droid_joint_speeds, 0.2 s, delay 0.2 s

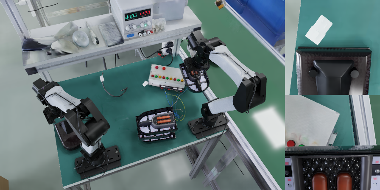R joints 7 60 59 -68 9 13, 222 -277 175, 36 -10 -93, -15 -99 5, 60. L joints 27 73 52 -59 3 15, 214 381 103, 18 4 -98, 20 -98 0, 78. Camera -425 224 1031, 55 -20 -81, -34 -94 0

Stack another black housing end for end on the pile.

[0.48, 0.00, 0.14, -0.18, -0.06, -0.01, 0.79, 0.00, 0.00, 0.00, 0.00, 0.00, 0.00, 0.17]
